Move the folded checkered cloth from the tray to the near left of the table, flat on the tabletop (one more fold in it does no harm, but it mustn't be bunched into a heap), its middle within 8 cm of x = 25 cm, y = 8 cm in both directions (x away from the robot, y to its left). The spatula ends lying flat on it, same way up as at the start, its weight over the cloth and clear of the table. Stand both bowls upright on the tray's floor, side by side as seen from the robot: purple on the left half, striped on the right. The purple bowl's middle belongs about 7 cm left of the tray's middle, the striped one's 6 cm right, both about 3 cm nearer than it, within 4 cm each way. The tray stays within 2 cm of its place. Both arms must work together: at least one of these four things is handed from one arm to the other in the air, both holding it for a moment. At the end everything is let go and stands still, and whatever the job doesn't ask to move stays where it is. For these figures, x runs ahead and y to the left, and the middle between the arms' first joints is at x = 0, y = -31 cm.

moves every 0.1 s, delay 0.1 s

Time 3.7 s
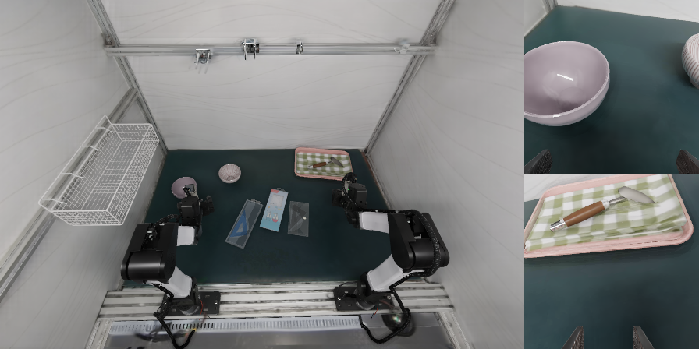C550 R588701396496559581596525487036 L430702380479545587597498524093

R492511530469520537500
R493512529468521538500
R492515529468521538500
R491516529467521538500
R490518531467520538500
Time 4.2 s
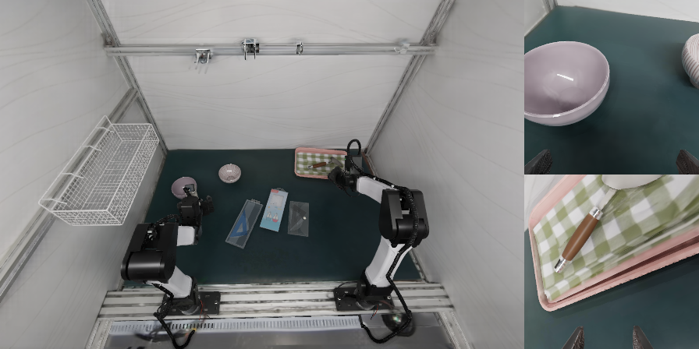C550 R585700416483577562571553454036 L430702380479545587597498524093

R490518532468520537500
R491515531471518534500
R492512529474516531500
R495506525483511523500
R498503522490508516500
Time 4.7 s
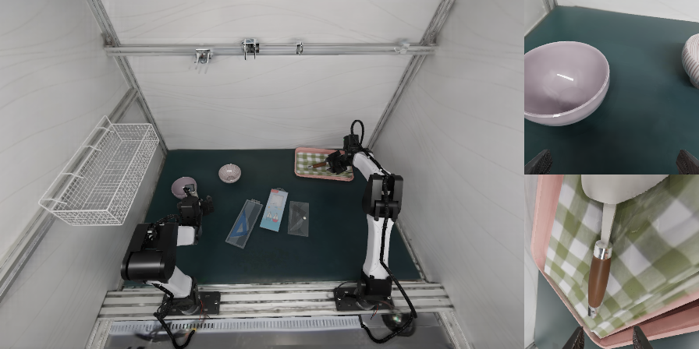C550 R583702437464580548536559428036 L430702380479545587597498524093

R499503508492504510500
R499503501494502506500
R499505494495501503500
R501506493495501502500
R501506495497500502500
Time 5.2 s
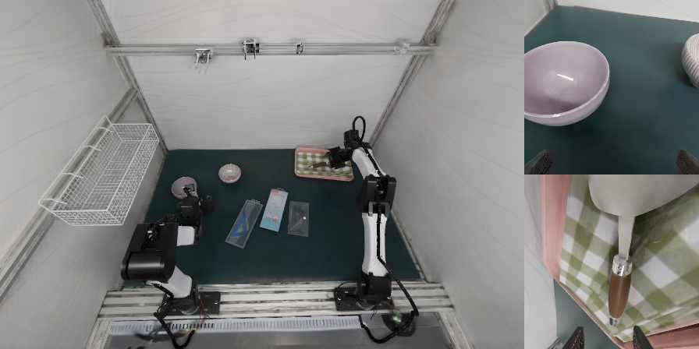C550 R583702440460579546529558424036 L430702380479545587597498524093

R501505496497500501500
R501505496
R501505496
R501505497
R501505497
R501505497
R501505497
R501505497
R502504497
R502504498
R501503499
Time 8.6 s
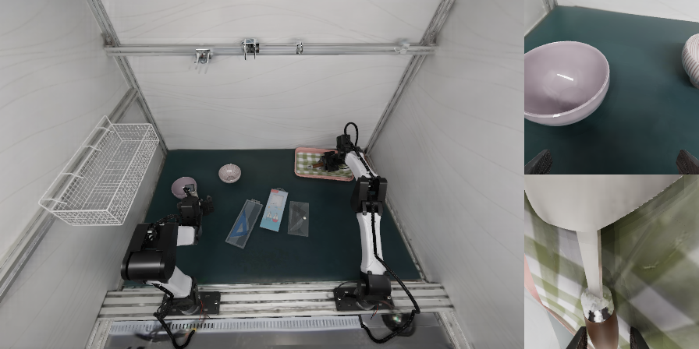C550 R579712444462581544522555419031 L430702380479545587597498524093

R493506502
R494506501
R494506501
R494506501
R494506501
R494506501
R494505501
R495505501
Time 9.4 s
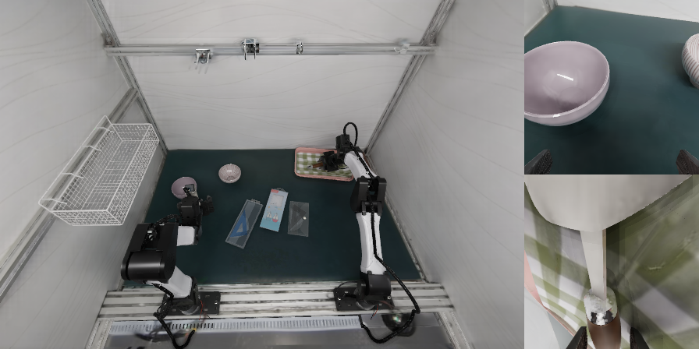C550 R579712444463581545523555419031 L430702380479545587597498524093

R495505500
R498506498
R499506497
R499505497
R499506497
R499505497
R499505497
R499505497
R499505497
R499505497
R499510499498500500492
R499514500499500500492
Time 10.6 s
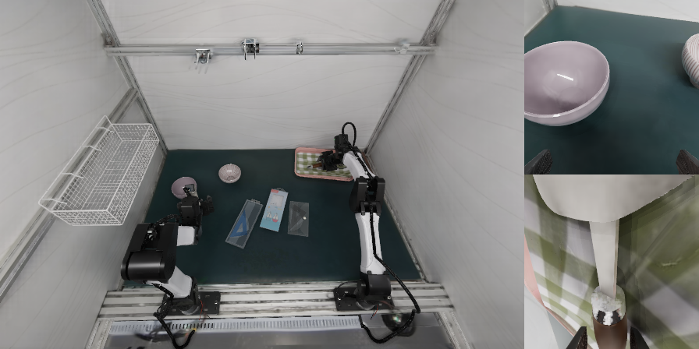C550 R578713445463581545523555420028 L430702380479545587597498524093

R499514500498500500484
R499514498498500500485
R500513497497500500488
R500513496497500500492
R500512495497500500492
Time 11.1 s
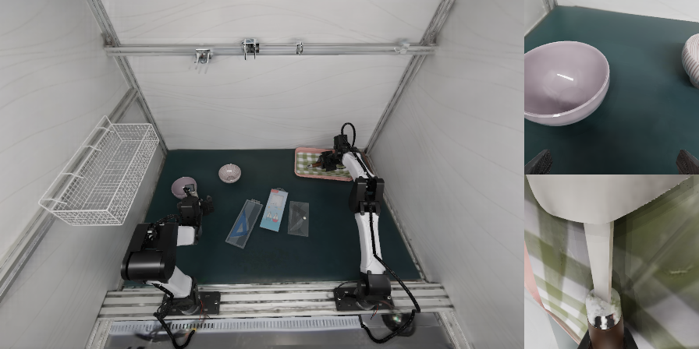C550 R577713446463581546523556421019 L430702380479545587597498524093

R500512495497500500492
R498496493498501500490
R497479491
R492463488500501500490
R486448485502501500490
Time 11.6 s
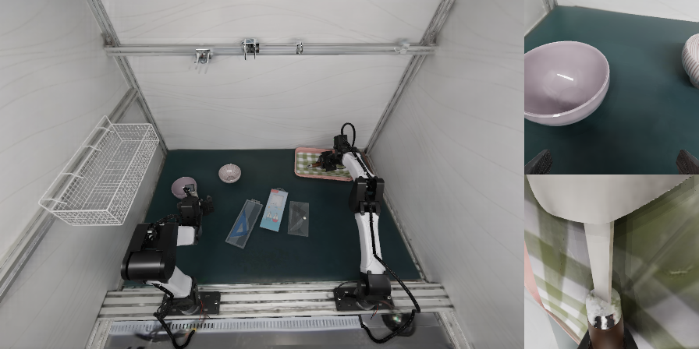C550 R577713445464581546523556420019 L430702380479545587597498524093

R479436480503501501490
R474425482506501501490
R478422488510500501490
R483427492511500501490
R493445495509500501490
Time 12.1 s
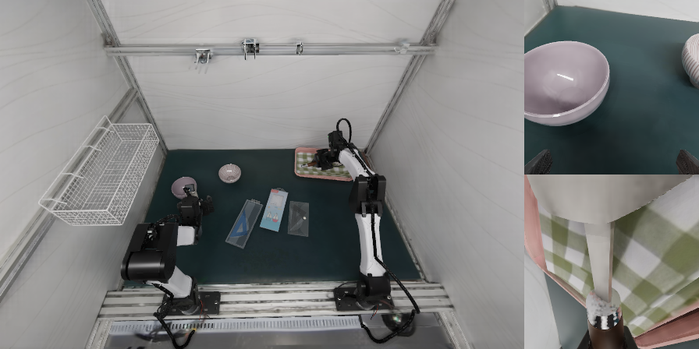C550 R567701438463582544524554419019 L430702380479545587597498524093

R501459499507501501490
R504468500506501501490
R504469500506501501490
R504469500506501501490
R504467501506501501490
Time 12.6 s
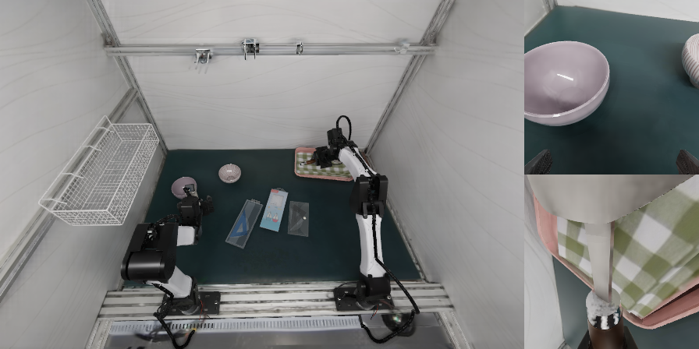C550 R566699437463582545523554419019 L430702380479545587597498524093

R504465502507500501490
R504465502507500501490
R504465502507500501490
R504465502507500501490
R504465502507500501490
R504465502507500501490
R503466502507500500490
R502469502507500500490
R501478502505500500490
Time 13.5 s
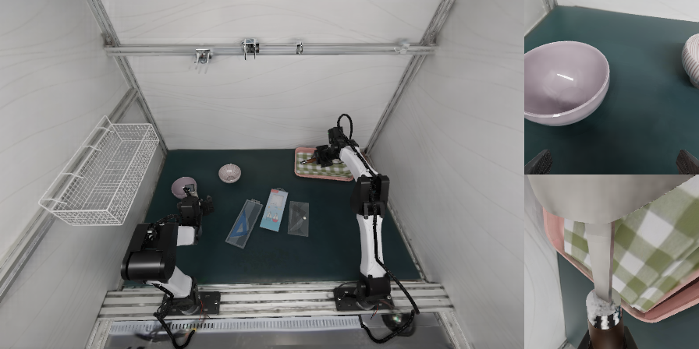C550 R566693437463580548523557421019 L430702380479545587597498524093

R501491502
R501498502
R502498502
R501498502
R501498502
R501498502
R502498502
R501498502
R501498502
R500498501
R501498501
R494482506511503501490 L505502494494496493460
R488466510520507502490 L510504489488492486460
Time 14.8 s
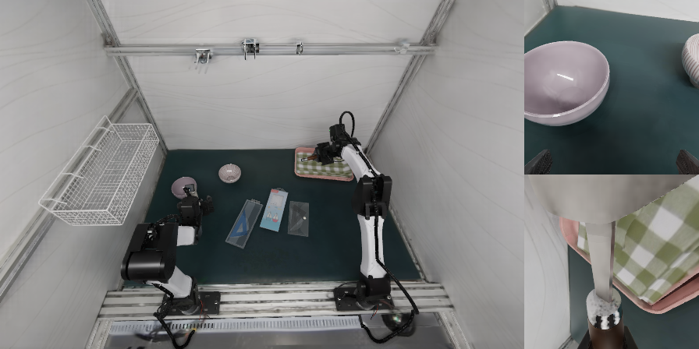C550 R566691437463579549523559423019 L430703379479547586597497525074

R475457501528512504490 L522489491485486476470
R461447497536514506490 L530472496485481469490
R448448486540515507490 L540460503487478463495
R444451482542517508490 L546462503486476460500
R446460477542519509490 L552471505484476458500
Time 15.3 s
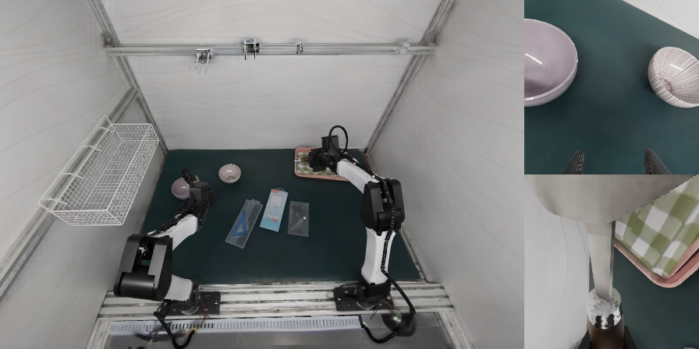C550 R551683425468561573513579440019 L446689383490562578586466539044

R450464473541521510490 L556476508484476457500
R456470473538519510490 L560487512483477456500
R461473472534518509490 L564492513483478456500
R470480478526513507490 L567491515484479456500
R476490482518508505490 L569489518485480456500
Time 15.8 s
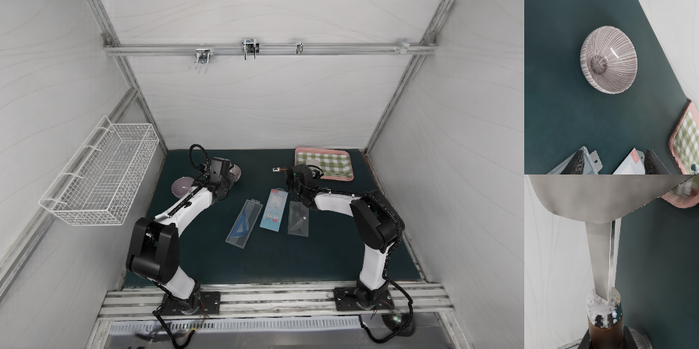C550 R527681408475531592504595469019 L472680392509573568547437561044

R490496493511506504490 L564487518487482459500
R500504499506505502490 L560486517489485463500
R505509502503505501490 L545489513492489473500
R505512502501504500490 L534490510494493481500
R504514502 L519493506496496489500
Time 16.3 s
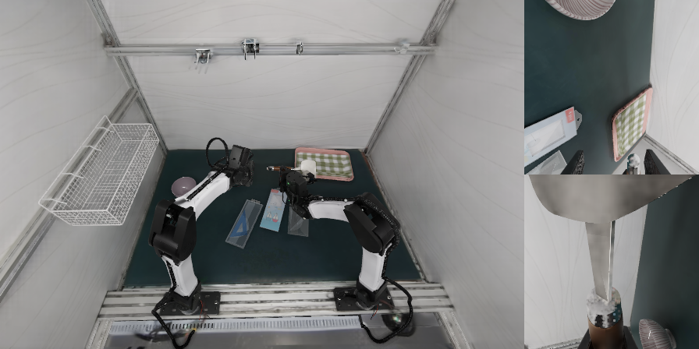C550 R524676406478520595499598479019 L493676400528572564509432573044

R503515501 L510495503498497494500
R503516501 L505496501499498497500
R502516501 L504496500
R502516501 L503497501
R502516501 L503497501
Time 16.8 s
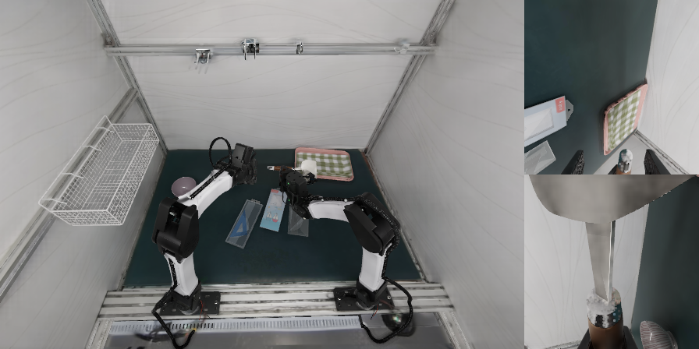C550 R524676406478520595499598479019 L495675400530571563505433574044

R502515501 L503497501
R502515501 L503497501
R502514500 L503496501
R502510500 L503496501
R502508500 L501497501
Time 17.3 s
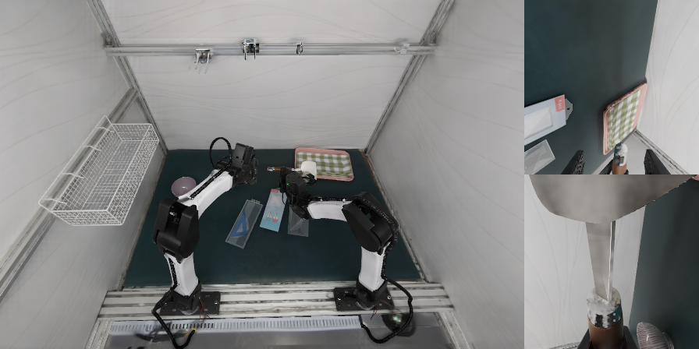C550 R525678406479521595499598478019 L495675400530571564504432574044

R502508500
R502509500
R501509500
R502509500
R502509500
R501509500
R501509500
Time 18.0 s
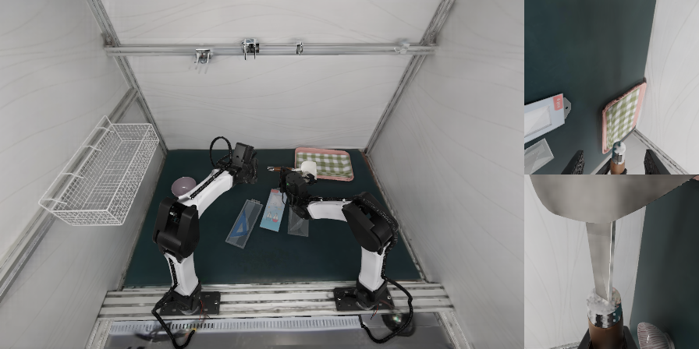C550 R525678406479521596499598479018 L496674401530571564504432574044

R501509500
R501509500
R501509500
R501508500
R501505500
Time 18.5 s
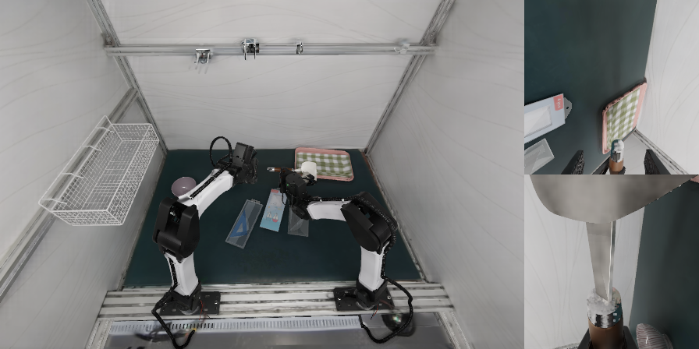C550 R525680406480521596499598478018 L496675401530571563504433574044

hold
hold
hold
hold
hold
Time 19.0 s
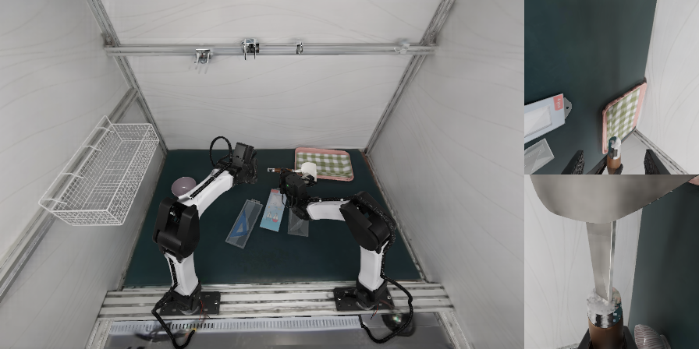C550 R525680406480521596499598479018 L496675401530571563504433574044

hold
L509506505500499500500
L518512510499498500500
L531517514
L538518516501498501500
L536513514
L531508512503499500500
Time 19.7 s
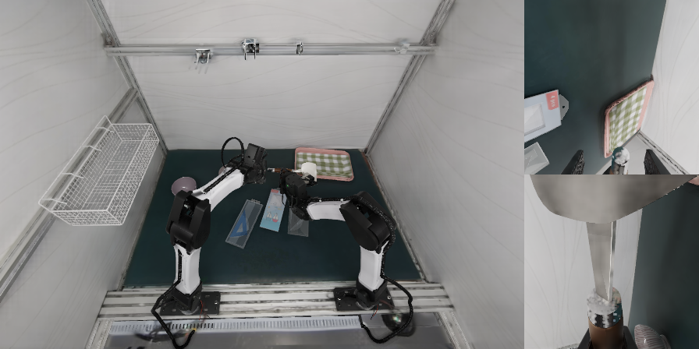C550 R525680406480521596499598479018 L508682405530573561505435575044

L516501509503499499500
L505497507503498499500
L499496505
L499496505
L498496505
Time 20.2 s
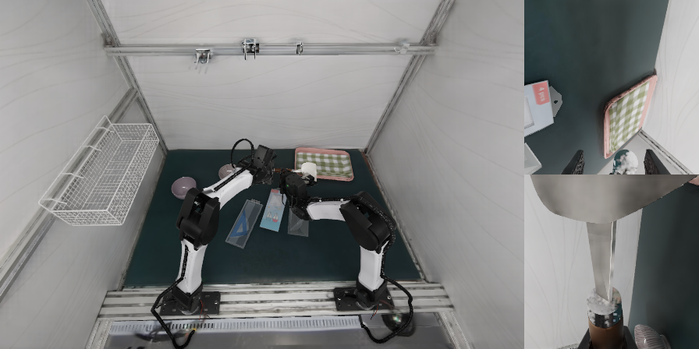C550 R525680406480521596499598479018 L512683406530572562505434575044

L498496504
L498497504
L499497504
L499498504
L499498504
L498498504
L498498504
L498498503
L498498503
L498498503
L498498504
L502497505501499500491
L506497506501499500491
L505497506501499501482
L502501501500499501482
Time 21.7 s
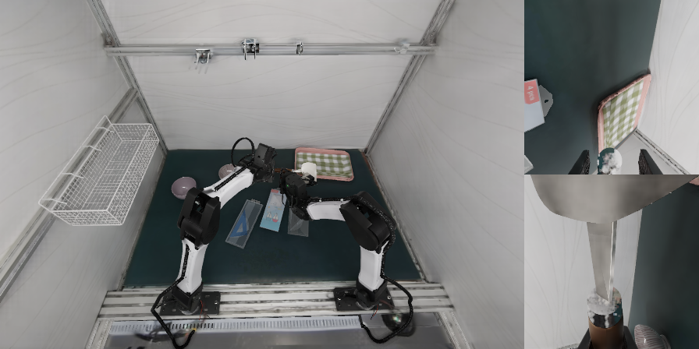C550 R525680406480521596499598479018 L514681408531571564504432573030

L500503499499500502482
R498501499 L499501501500499501485
R498501499 L499500502500499501487
R498501499 L499500502501499500491
R498501499 L499500502501499500492
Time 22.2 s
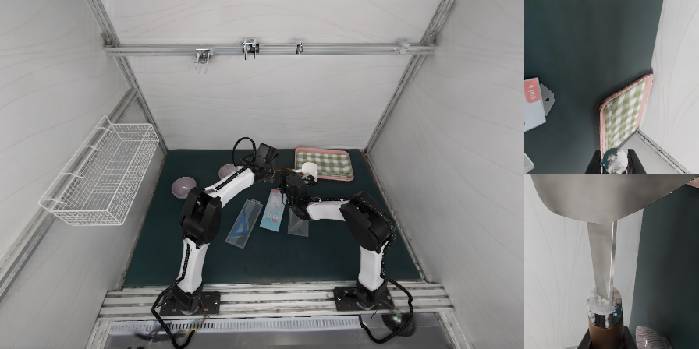C550 R525680406481520596498598479018 L514682408530572563505433574018

R498501499 L499500502501499500492
R498501499 L499500502
R498501499 L499500502
R498501499 L499500502
R498501499 L499500502
R498501499 L499500502
R498501499 L499500502
L499500502
L499500502
L499500502
R499501500500499500516
R499501500500500500516
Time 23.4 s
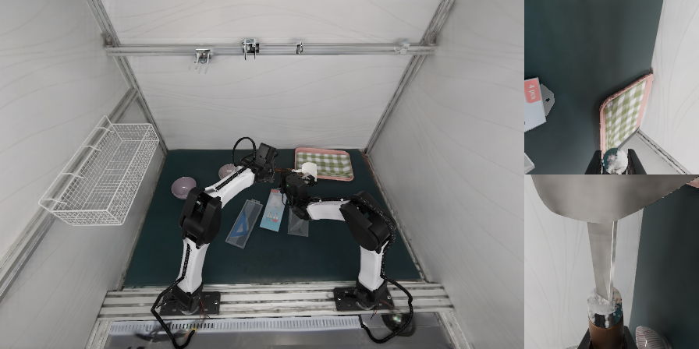C550 R525680406480520596499598479021 L514682408530572563505433574018

R500501500500500500512
hold
L501501498
L501501498
L501500498
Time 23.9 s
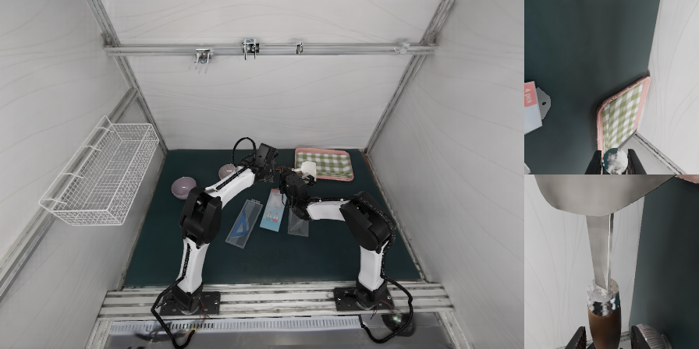C550 R525680406479521596499598479033 L513682409529571564504432573018

L501499498
R503496489 L502499498
R505491479501502500500 L502499498
R510492461498502499500 L492496499500502499490
R514489451496502499500 L483491501502503499490
R535498463487502497500 L464485501504503500490
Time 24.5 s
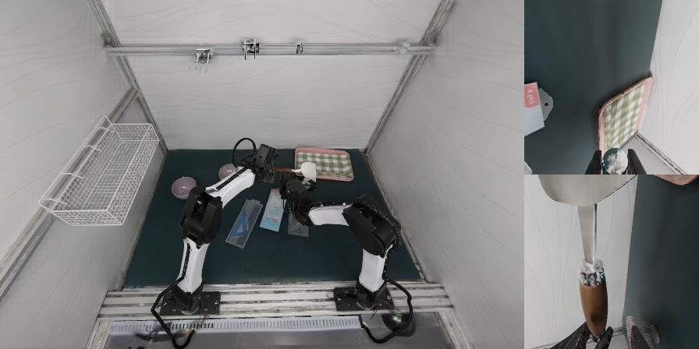C550 R526681396478524595501597476033 L513685408528572563504433574018

R555510481480503494500 L446473504507503501490
R572520499474505493500 L436448505514500503490
R582528506471505492500 L435429506521498504490
R581534506468505492500 L442421502524498506490
R576531506467503493500 L443422501525498507490
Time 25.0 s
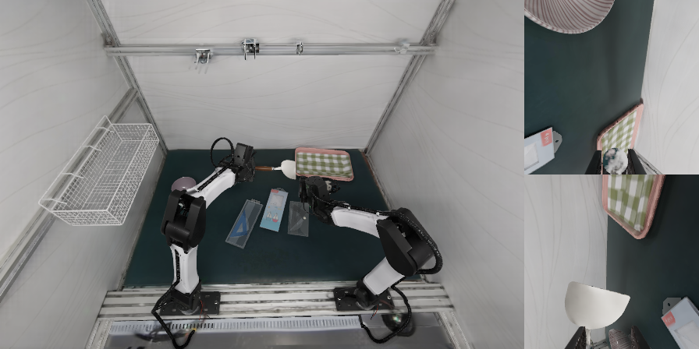C550 R553686395489549587504587451033 L486676410520567571503427568018

R570530510463504495500 L444426502523498507490
R567536511458504497500 L441430503522497506490
R558549514451505498500 L441430505521497504490
R552558510444506500500 L444430505520497502490
R539550512447506502500 L450431505519499501490
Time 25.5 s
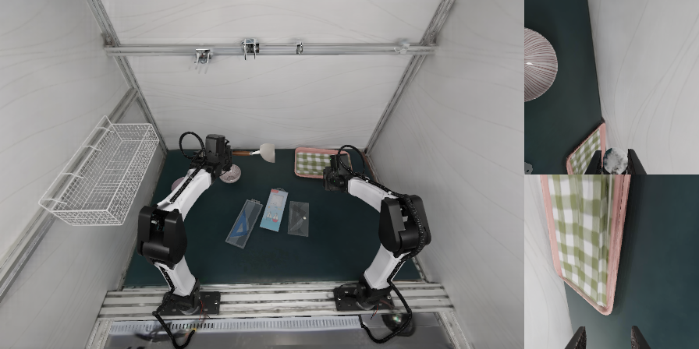C550 R578694409499578563500563422033 L464657412509552585503415552018

R532539512450507503500 L456431505518500500490
R524522517466505502500 L468435504517501500490
R519510523480505502500 L477436502516501500490
R513505501486503501500 L491448498513503500490
R510504487488502500500 L500456496511505500490
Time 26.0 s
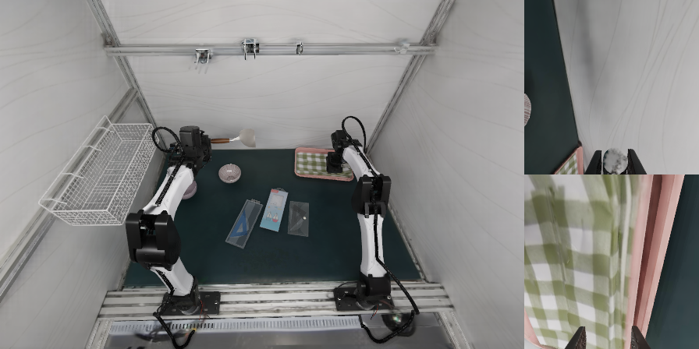C550 R588704433500594535493534406033 L445645415501542591499409542018

R508506475488502500500 L504462495510505500490
R507505481491502500500 L504463494509505501490
R507503487494502500500 L503463495509504501490
R507503489495502500500 L503464494509504501490
R507503489495502500500 L503464494509504501490
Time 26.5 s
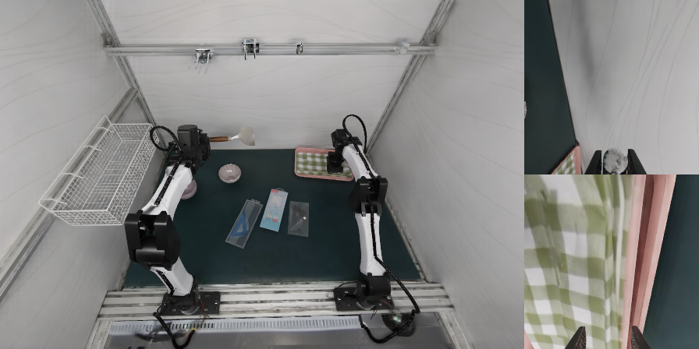C550 R588705428500596528493528404033 L445645415502541591499409541018

R507503489495502500500 L503464494509504501490
R507502490495502500500 L503464494509504501490
R507501490495502500500 L503463495509504501490
R507501490495502500500 L503464494509504500490
R507501491496502500500 L502466495508503500490
R507501492496502500500 L502472496507503500490
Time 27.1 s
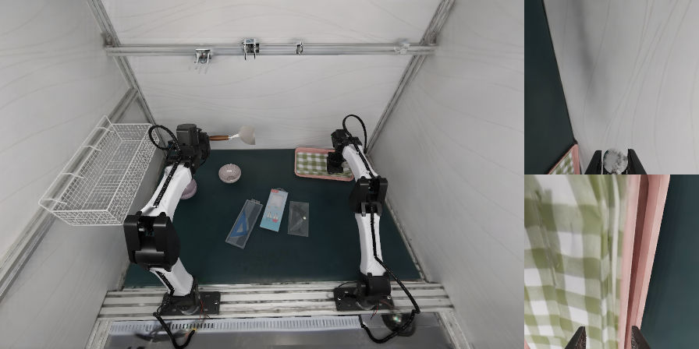C550 R588705428500596527493527404033 L445642415503539592500408539018

R507501492496502500500 L502476497506502500490
R508501492496502500500 L501477497506502500490
R507501492496502500500 L501477497506502501490
R508501492496502500500 L501477497506502501490
R508501493496502500500 L501477497506502501490
R508501493496502500500 L501477497506502500490
R508502493497502500500 L501477497506502500490
R508504492496502500500 L501478497506502500490
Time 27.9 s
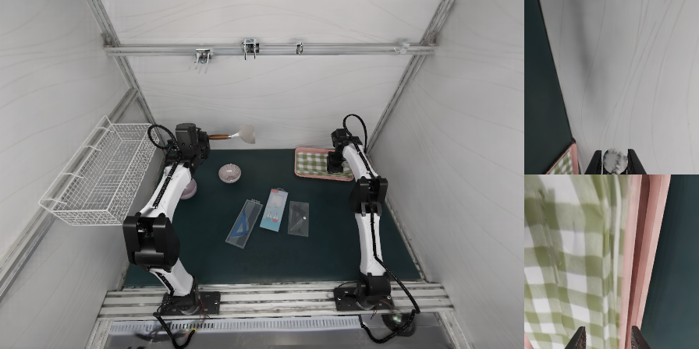C550 R588704428500596527493527404033 L445640415504538592500408538018

R508505491496502500500 L501481498505502500490
R508501493496502499500 L501482498504502500490
R508501493496502499500 L501483498504501500490
R508500493497502499500 L501484498504501500490
R508502492496502499500 L501486498504501500490
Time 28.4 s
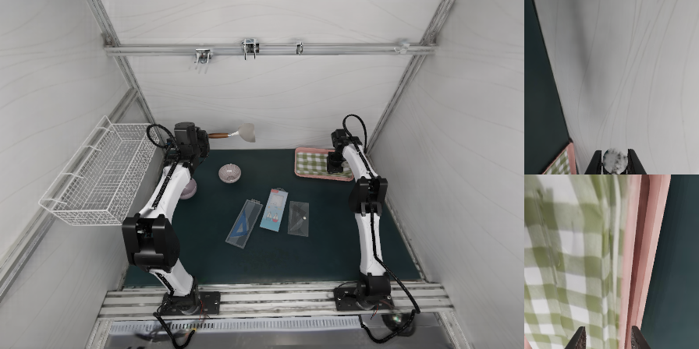C550 R588704428500596527493527404033 L445639415504537593500407537018

R508504491496502499500 L501486497503501500490
R508502492496502499500 L501486497503501500490
R508502492496502499500 L501487497503501500490
R508501492496502499500 L501486497503501500490
R508501492496502499500 L501487497503501500490
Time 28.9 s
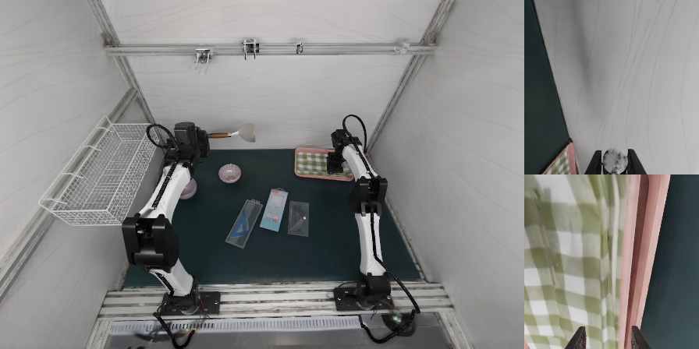C550 R588705428500596527493527404033 L445639415504537593500407537018

R508501492496502499500 L501487497503501500490
R508501492496502499500 L501486497503501500490
R508500492497502499500 L501486497503501500490
R508501494497502500500 L501487497503501500490
R507501495 L501486497503501500490
R505501496 L501486497503501500490
R503501497 L501487497503501500490
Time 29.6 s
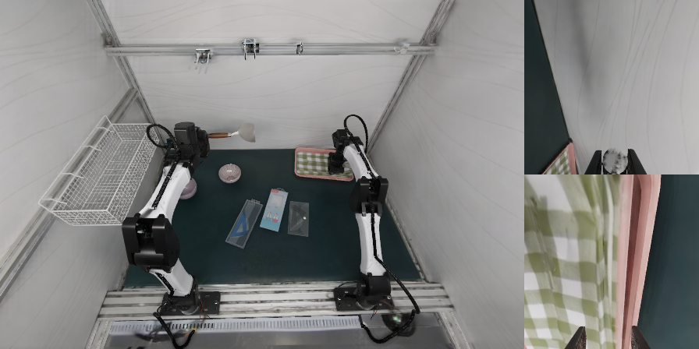C550 R589705427500597525492525403033 L445639415504537593500407537018

R503500497 L501486497503501500490
R503501498 L501487497503501500490
R503501498 L501487497503501500490
R505507500499501500492 L501487498503501500490
R507513503499501500492 L501487497503501500490
R510521506499501500491 L501486497503501500490
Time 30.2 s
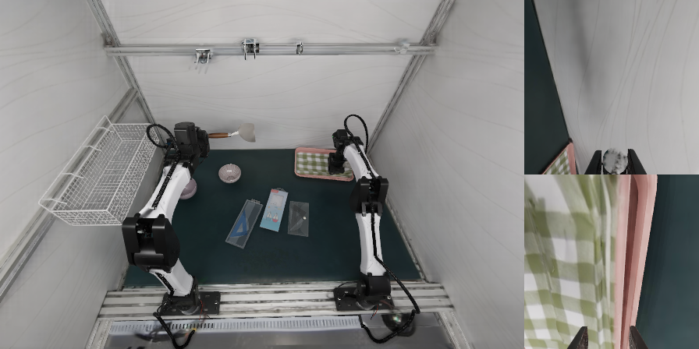C550 R590705427500597525492525403026 L445639415504537593500407537018

R511526507499501500495 L501486497503501500490
R509521506 L501487497503501500490
R506515505 L501487497503501500490
R503513504 L501487497503501500490
R502513501 L501487497503501500490
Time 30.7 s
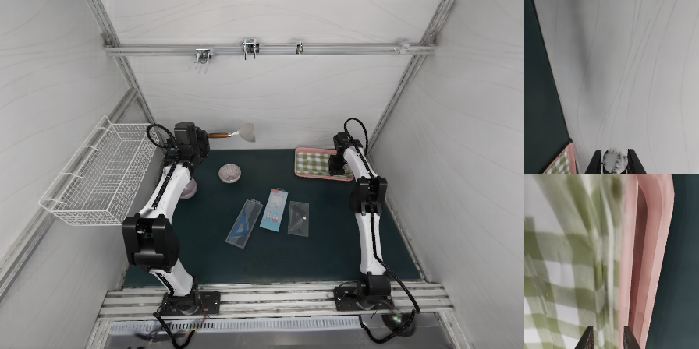C550 R592711429501597525491525404021 L445639415504537593500407537018

R502516499 L501487497503501500490
R502517498 L501488498503501500490
R502516498 L501490499
R502515499 L501494500
R502515499 L501498500
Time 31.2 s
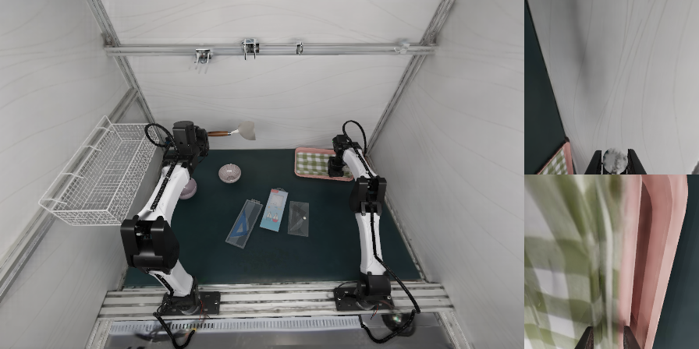C550 R592715429501597525491525404021 L446636414505534594500406534018

R502514498
R502512497
R502509496
R502508495
R502508495
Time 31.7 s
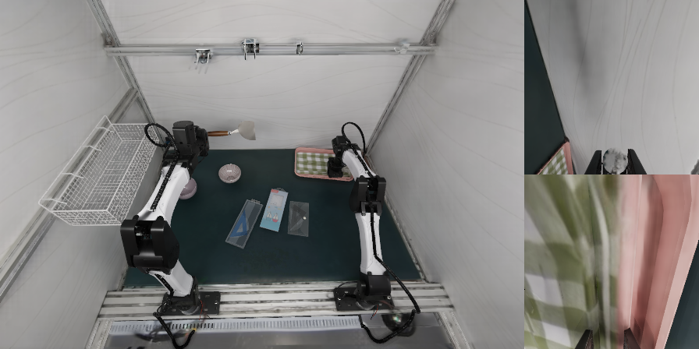C550 R592716430501597526491526404021 L446635414505534594501406534018

R502508495497499500500
R502508495497499500500
R502508495
R502508495
R502508495
R502508495
R502508495
R502508495
R502508495
R502508495
R502508495
R502510495497500500479
